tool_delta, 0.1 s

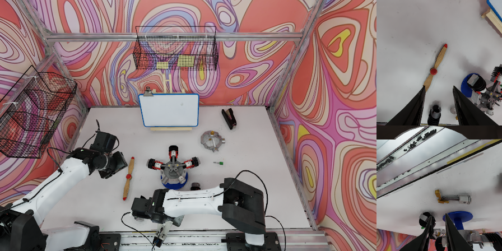R -58 818 230, 12 95 27, -91 -1 41, 21. L -293 756 393, 10 93 36, 85 -27 45, 48. Camera 881, 0 77 64, 100 0 0

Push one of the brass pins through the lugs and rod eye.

R510496498495500484501 L500500500
